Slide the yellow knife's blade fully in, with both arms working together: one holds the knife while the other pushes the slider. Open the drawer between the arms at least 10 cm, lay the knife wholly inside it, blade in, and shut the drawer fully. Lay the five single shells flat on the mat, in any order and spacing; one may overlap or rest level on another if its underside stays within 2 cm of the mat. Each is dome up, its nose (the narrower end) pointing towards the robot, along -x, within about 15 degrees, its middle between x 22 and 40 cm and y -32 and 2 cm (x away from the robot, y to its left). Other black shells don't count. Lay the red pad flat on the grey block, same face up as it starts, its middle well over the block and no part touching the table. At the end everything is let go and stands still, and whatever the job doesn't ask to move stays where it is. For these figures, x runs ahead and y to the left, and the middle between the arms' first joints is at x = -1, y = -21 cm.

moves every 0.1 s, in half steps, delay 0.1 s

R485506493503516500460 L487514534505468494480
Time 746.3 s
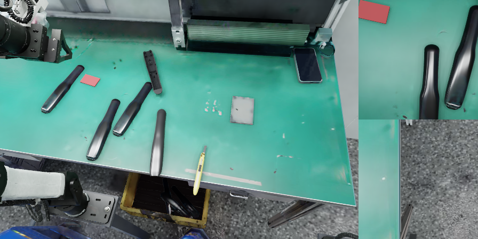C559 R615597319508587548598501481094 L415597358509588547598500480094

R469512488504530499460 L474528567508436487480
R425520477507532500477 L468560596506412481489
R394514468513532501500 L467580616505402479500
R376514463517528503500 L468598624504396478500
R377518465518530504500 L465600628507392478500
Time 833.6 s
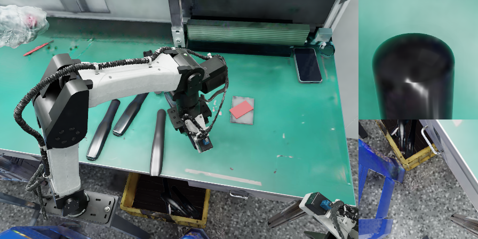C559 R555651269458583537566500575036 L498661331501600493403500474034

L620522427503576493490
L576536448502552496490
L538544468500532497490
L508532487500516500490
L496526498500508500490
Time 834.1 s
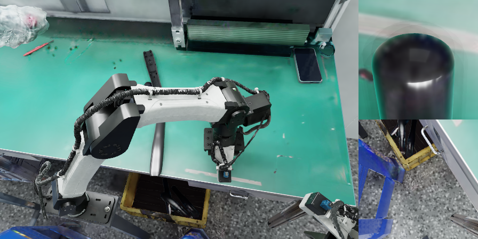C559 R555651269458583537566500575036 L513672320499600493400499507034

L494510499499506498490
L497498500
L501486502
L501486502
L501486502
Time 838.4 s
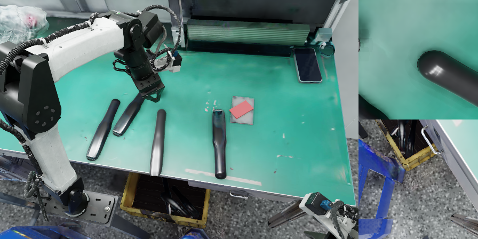C559 R555651269458583537566500575036 L460651368508600503557497418066

L430480609517404500500
L445488595514426500500
L459500581510442503500
L478510555505466504500
L491510539505480504500
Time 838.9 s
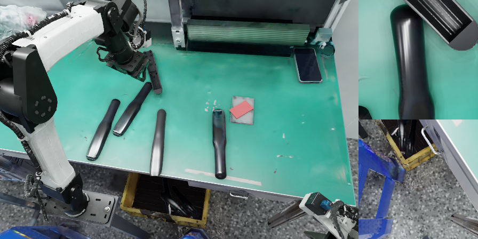C559 R555651269458583537566500575036 L449647381506599512587500451066

L497508527505490504500
L499506526505492504500
L497506524505494504500
L497506524505496504500
L497506524505496504500
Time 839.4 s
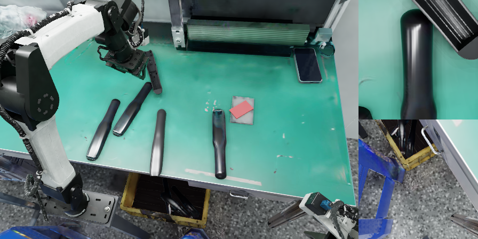C559 R555651269458583537566500575036 L449648382505599512589501454066

L499504520
L500502514
L501498509
L502498506
L501498504
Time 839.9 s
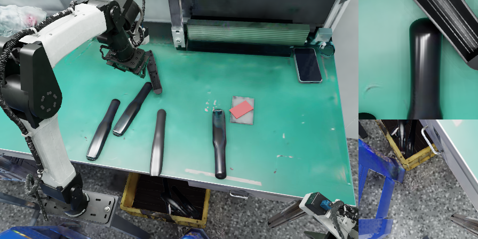C559 R555651269458583537566500575036 L449648384503599513589503455066

hold
hold
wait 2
L494528477482502506500
L485556459465500513500
L488596466456500517500
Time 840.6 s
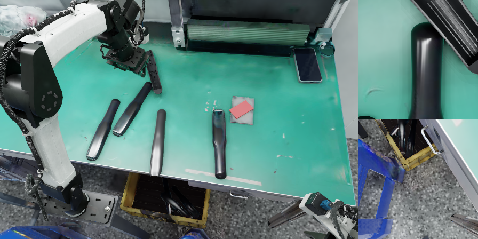C559 R555651269458583537566500575036 L449651385503599512589503455066

L493622476449500519500
L493616473459500515500
L489598464469500512500
L485562454479500508500
L487550458483500504500
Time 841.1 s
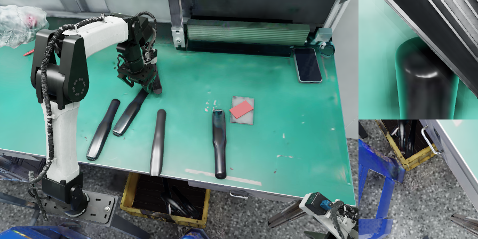C559 R555651269458583537566500575036 L448671384494599491589501455066

L489540464486500505500
L491530470488500504500
L492520471488500504500
L492516471488500504500
L491516470488500504500
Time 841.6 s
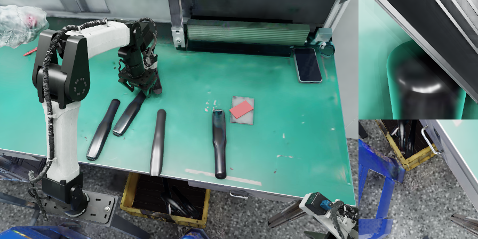C559 R555651269458583537566500575036 L448674383494599490589501455066

L491516470488500504500
L492514471490500503500
L495510479491500501500
L498504487
L497502490
L497502490
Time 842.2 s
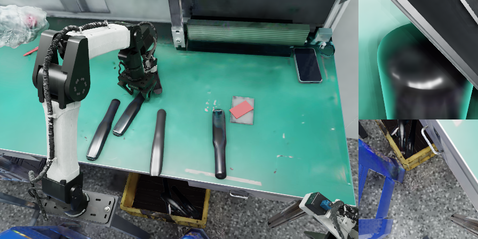C559 R555651269458583537566500575036 L447676381493599487589501455066

L497502490
L497502490
L497502490
L497502490
L497502490
L497502490
L499502491
L499502491
L497502492496500501460
L497502492497500502460
L499498498498500501460
L502496503502500499468
L502496503502500499468
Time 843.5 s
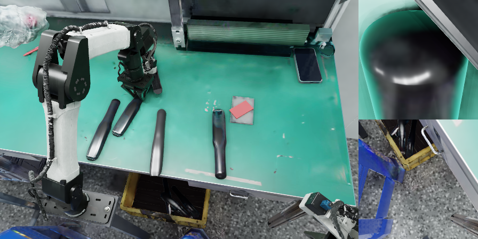C559 R555651269458583537566500575036 L446676379492599485589500455034

L502496503502500499468
L492478481497504502490
L482460461492508503490
L488432459494524502490
L501406470502540499490
L529392479511566495490
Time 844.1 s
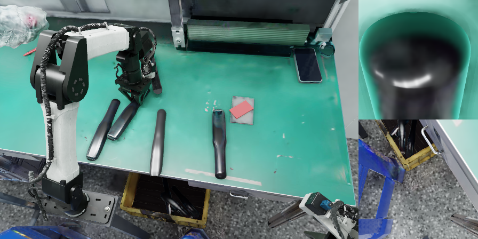C559 R555651269458583537566500575036 L444674372489597477587498450034

L553388482517588490490
L566398475517604490490
L565416471516608491490
L560432467513608494490
L559438466514608492490
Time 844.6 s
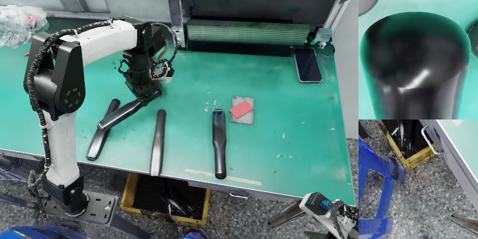C559 R555651269458583537566500575036 L454663365484598485547494412034

L568442461516610491490
L578442457516610488490
L586448459518612487490
L593454461518610484490
L597460461517610483490
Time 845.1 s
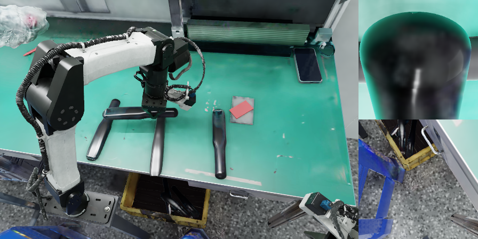C559 R555651269458583537566500575036 L466660350478597493481489402034

L605462462518610480490
L607466464518612477490
L607468464517612476490
L604472468517612476490
L604472473518612473490
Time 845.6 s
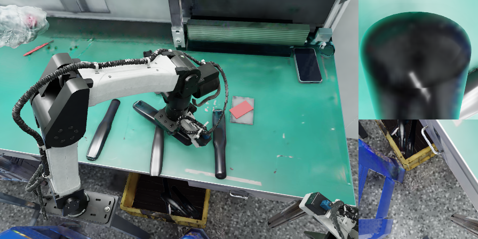C559 R555651269458583537566500575036 L481661336481598503424487436034

L602478474516612471490
L601482477516610471490
L603488479515598470490
L605492479517586468490
L586512486515562472490
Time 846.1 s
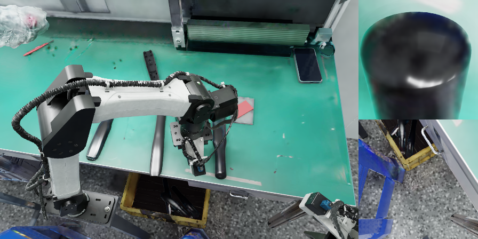C559 R555651269458583537566500575036 L492666327491599510401492492034

L567532494513540476490
L548536502509524481490
L540534508508514484490
L543514509508510484490
L547498511509508481490
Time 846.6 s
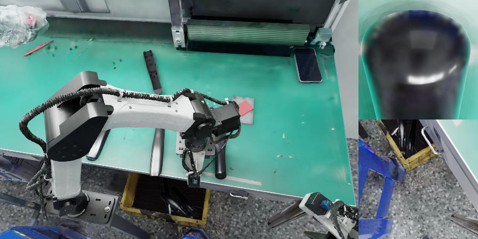C559 R555651269458583537566500575036 L493674324493599511401492506034

L547492511509508481490
L547492511509508481490
L547492511509508481490
L547490511509508481490
L541490510508506484490
L530488508506504488490
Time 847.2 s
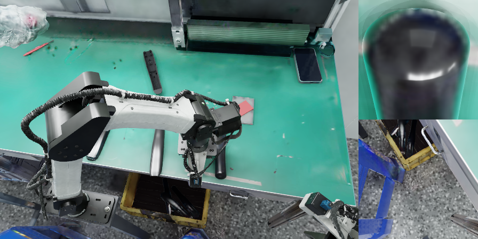C559 R555651269458583537566500575036 L496675324497599513400496509034

L521488505504502492490
L513490505504500495490
L509490506
L508490504
L505490504
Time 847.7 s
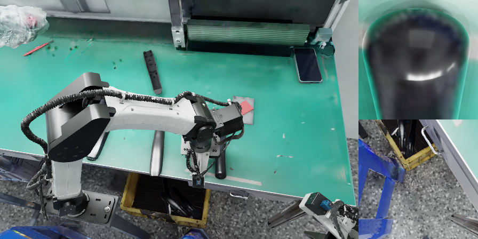C559 R555651269458583537566500575036 L498675325500599514400499510034

L505492504
L501494502
L501494502
L500496500
L500496500
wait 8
L497506500
L497514500
L497514500500500500514
L497514500500500500514
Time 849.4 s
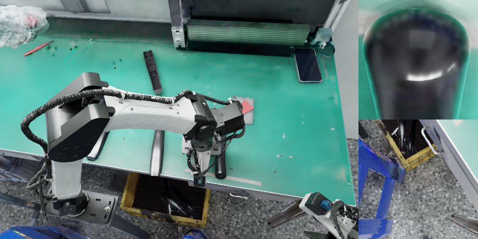C559 R555651269458583537566500575036 L499674325501599515400499510034

L497514500500500500513
L497514500
L497514500
L496514498
L481482494497490507500
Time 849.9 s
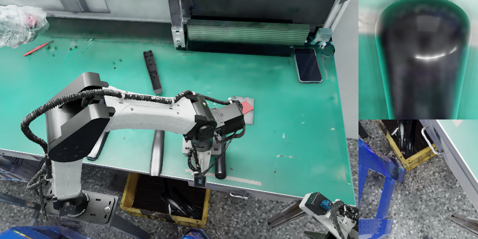C559 R555651269458583537566500575036 L499674325502599515400500510046

L469450490495480511500
L471426491497458510500
L484404494499438506500
L490404500503420500500
L484416502501410502500
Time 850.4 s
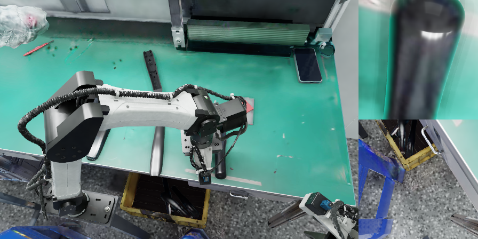C559 R555651269458583537566500575036 L499666326497599514401499485046

L466432507500402503530
L457442516498398504530
L449452524497394507516
L444456535496390505500
L447462535496390505500
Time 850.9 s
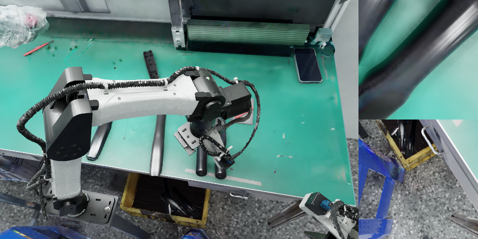C559 R555651269458583537566500575036 L496657329491599513422501437076

L448470530496390505500
L451474525493392505500
L455478522492392503500
L453480524491392504500
L452484526491392504500
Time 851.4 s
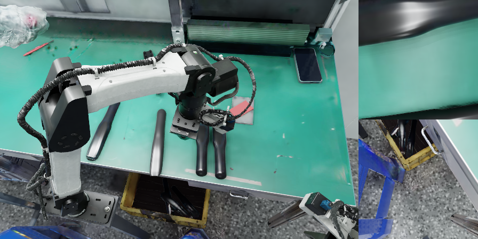C559 R555651269458583537566500575036 L488652338486599507483504402076

L450486530490394503500
L449490531488394504500
L448490534488392504500
L449488536490392503500
L450492533490392503500
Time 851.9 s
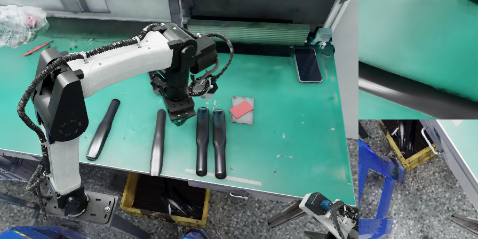C559 R555651269458583537566500575036 L479649347487599497546504411076

L452494532488392501500
L456492531488394501500
L459490532490394500500
L462490529490402500500
L461492528487410499500
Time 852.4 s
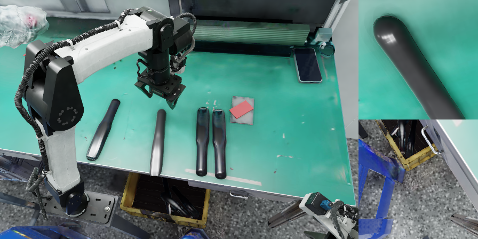C559 R555651269458583537566500575036 L470648356492599491587503451076

L468492520489428498500
L474494516489444498500
L486496505490466500500
L495496496490480500500
L498496494490488500500
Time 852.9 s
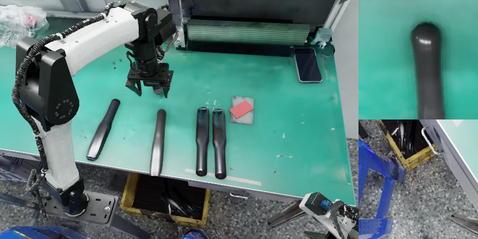C559 R555651269458583537566500575036 L465647360497599488599502487076

L498498494490492500500
L498498494490494500500
L495498493490494500500
L495500493490496500500
L494500495493498500500
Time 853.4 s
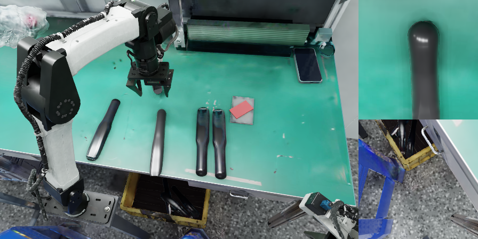C559 R555651269458583537566500575036 L465647360498599486599501490076

L498500497
L499500498
hold
hold
hold
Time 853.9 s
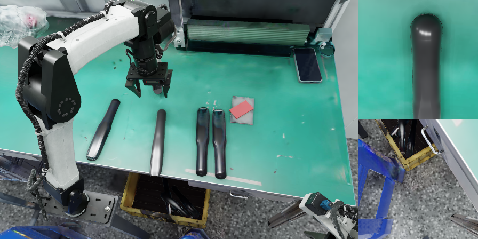C559 R555651269458583537566500575036 L465647359498599483600501490076

L510532503498500497500
L521564505494498495500
L522604504488498496500
L518634502484498499500
L512628499489498498500
L506610498496498498500
L504580499502498496500
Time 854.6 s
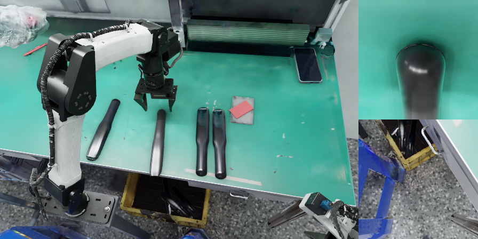C559 R555651269458583537566500575036 L466668357495596471600502491076

L503560500502500496500
L504542502
L504530502
L501520502
L500518500
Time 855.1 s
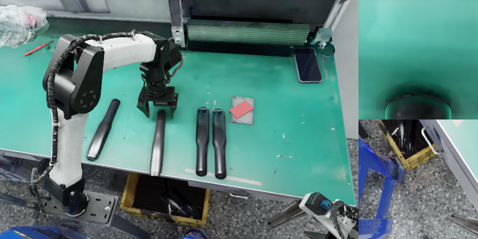C559 R555651269458583537566500575036 L466673357496596471600501492076

L499516498
L499516498
L499514498
L500508500
L501504502
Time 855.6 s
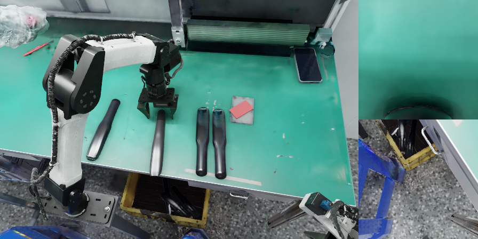C559 R555651269458583537566500575036 L466675357497596472600501492076

hold
hold
hold
hold
L499500498500500500460
L499500498500500500460
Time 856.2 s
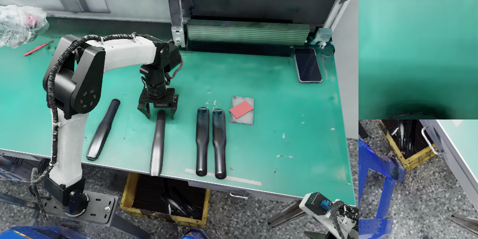C559 R555651269458583537566500575036 L466675357497596472600501492058

L499500498500500500460
L500500500500500500464
L500500500500500500471
L500500500500500500471
L500500500500500500471
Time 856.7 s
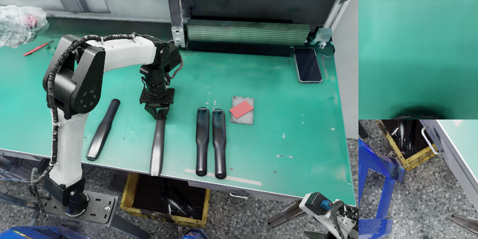C559 R555651269458583537566500575036 L466675357497596472600501492031

L493466493498508501490
L487434485495516503490
L487420482497540502490
L493408483501560502490
L498410480504584499490
L500412473506600498490
L504416468506610498490
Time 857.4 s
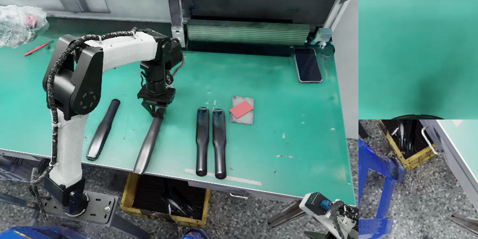C559 R555651269458583537566500575036 L466669354489595471592499460031

L502420469507612500490
L502424469507612500490
L500426468507614500490
L496434463506614501490
L492442461505614504490
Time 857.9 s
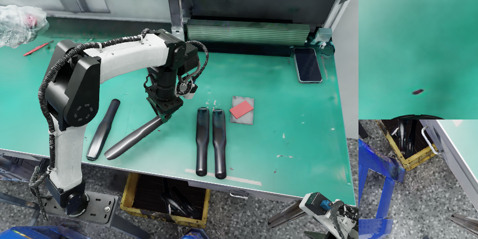C559 R555651269458583537566500575036 L469661348478596485548497412031

L493452463507614503490
L500456468508616501490
L506462474510614497490
L515466480511614495490
L519472479513614494490
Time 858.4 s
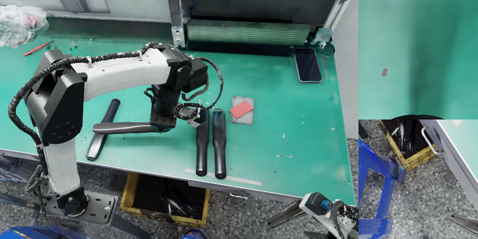C559 R555651269458583537566500575036 L469658338472596500482494402031

L522476479513614494490
L524482478513616491490
L525484477513614491490
L529488475513614491490
L534490476513616491490
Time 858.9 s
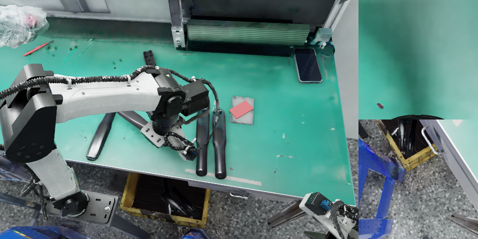C559 R555651269458583537566500575036 L470660330480597515424494435031

L533494474512614489490
L533496474512614489490
L533496481516598484490
L538494488516584481490
L534512493514560482490
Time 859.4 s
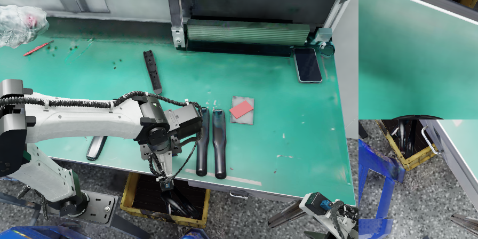C559 R555651269458583537566500575036 L471665322495597523400497492031

L530530494511540487490
L520536493509524491490
L515534497507516495490
L516518501507510495490
L517506503507508495490
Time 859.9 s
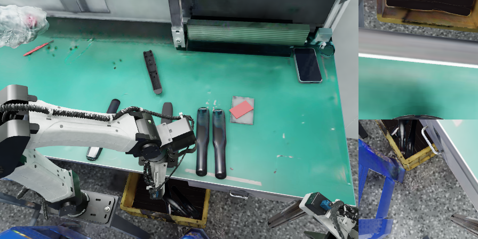C559 R555651269458583537566500575036 L470673320499597524400497507031

L520494503505506494490
L516494501505506494490
L513494501505506497490
L513492501505506497490
L510492500505504497490
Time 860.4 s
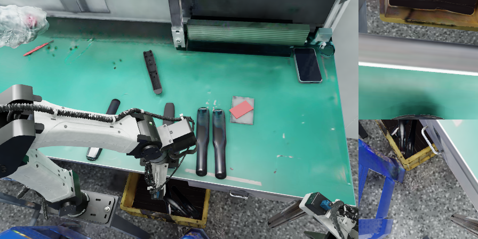C559 R555651269458583537566500575036 L472673320501597525400499509031

L508492501
L506494505
L503494505
L502494506
L501494504
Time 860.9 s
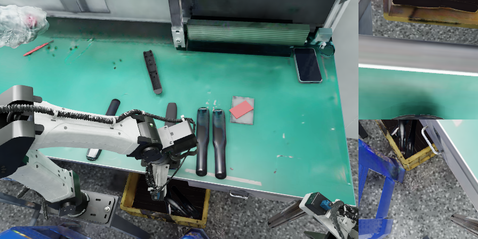C559 R555651269458583537566500575036 L472673320502597526400499510031

L501494502
L501496502
L503496500
L503496500
L503496500
L503496500
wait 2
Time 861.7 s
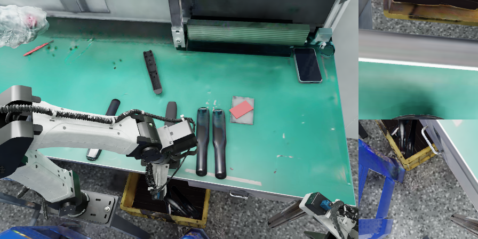C559 R555651269458583537566500575036 L472673321502596527400500510031

hold
L500508500
L500514500
L500514500500500500528
L497514500498500501528
L493516497498500504524
L490516497
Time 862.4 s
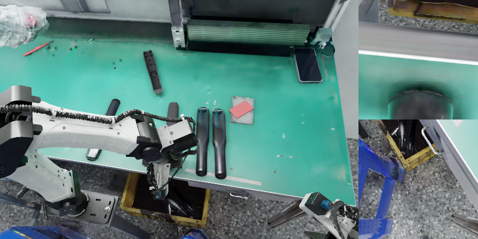C559 R555651269458583537566500575036 L474673321504596527400502510057

L489516495
L489516495
L478484493496490508500
L469452490494480509500
L478422493496458498500
